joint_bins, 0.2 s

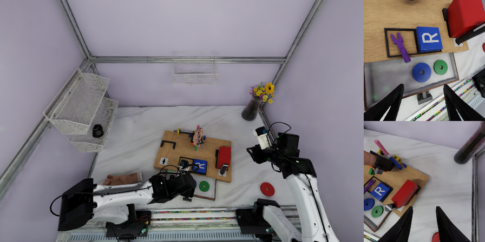R joints -9 49 51 -49 -20 -19, 254 -283 218, 68 23 -70, 31 -95 0, 41. L joints -72 70 38 -23 -17 -49, 139 32 93, 44 -42 -79, -37 -89 27, 75. Camera -119 71 883, 63 -2 -77, -2 -100 1

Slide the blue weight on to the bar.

128 128 128 128 128 128 112 118 135 127 133 116 135 202
